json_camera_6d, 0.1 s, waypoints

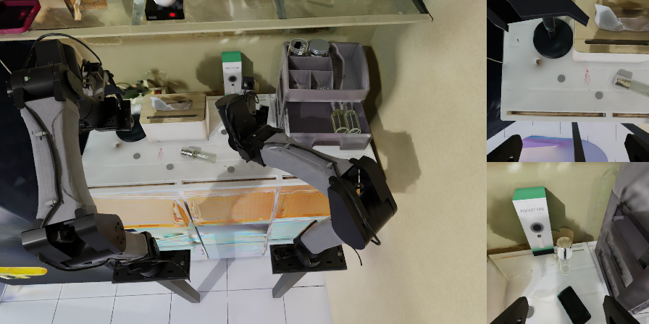R 13 -158 805, 10 -58 81, 99 10 -5, 69. L -319 -94 676, -2 9 100, 100 -8 3, 92. Camera 779, 0 -52 -85
{"right": {"position": [0.013, -0.158, 0.805], "rotation": [0.050, -0.808, -0.587, 0.993, 0.101, -0.054], "gripper": 0.069}, "left": {"position": [-0.319, -0.094, 0.676], "rotation": [-0.085, -0.993, 0.086, 0.996, -0.083, 0.025], "gripper": 0.092}}

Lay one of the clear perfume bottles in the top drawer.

{"right": {"position": [0.010, -0.155, 0.846], "rotation": [0.051, -0.806, -0.590, 0.989, 0.124, -0.084], "gripper": 0.070}, "left": {"position": [-0.319, -0.094, 0.676], "rotation": [-0.085, -0.993, 0.086, 0.996, -0.083, 0.025], "gripper": 0.092}}
